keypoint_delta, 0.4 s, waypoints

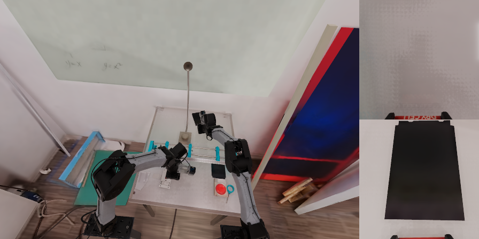R 173 868 676, -14 72 67, 98 0 21, 43. L 4 855 322, 27 96 -3, -18 2 -98, 43. Camera 883, 1 76 65, 100 -2 0

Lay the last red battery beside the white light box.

R497456487506500502495499499 L500512501492499478498504508
